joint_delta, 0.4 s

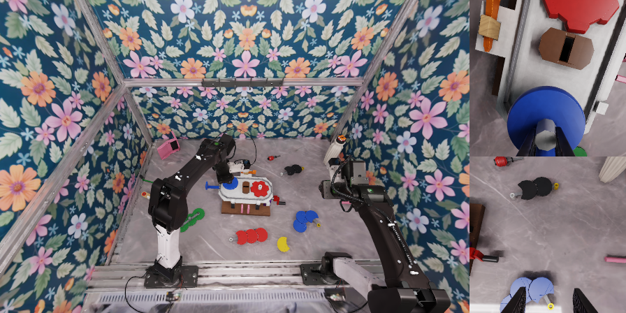R joints -2 58 60 -56 -2 -2, 269 -312 211, 57 0 -82, 0 -100 0, 41. L joints -28 112 104 -71 11 50, 350 82 148, 6 -24 -97, -98 -19 -1, 18. Camera -119 62 883, 64 -1 -77, -1 -100 0

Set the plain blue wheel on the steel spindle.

R500500500500500500501 L498496456539499497487
